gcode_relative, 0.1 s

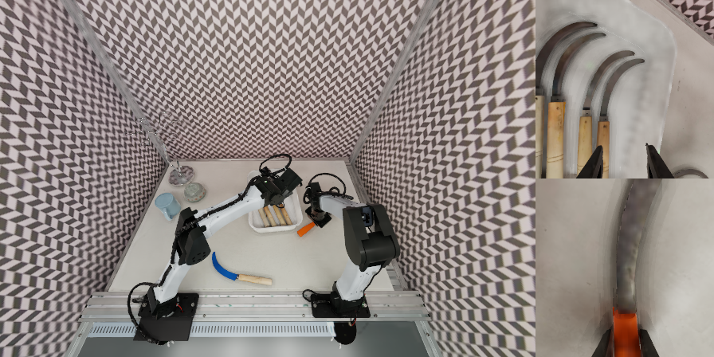R 331 -288 14, 13 -19 -97, -81 -58 0, 19. L 398 -99 168, 64 -10 -76, 34 -85 40, 33. Camera -42 -58 798, 63 1 -78, 0 -100 -1

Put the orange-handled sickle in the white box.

T1 G91 G1 X0.6 Y-0.1 Z10.0 A0.0 B0.0 C0.0 S0.0
T2 G91 G1 X-4.1 Y11.2 Z2.2 A0.7 B0.2 C-0.7 S33.1
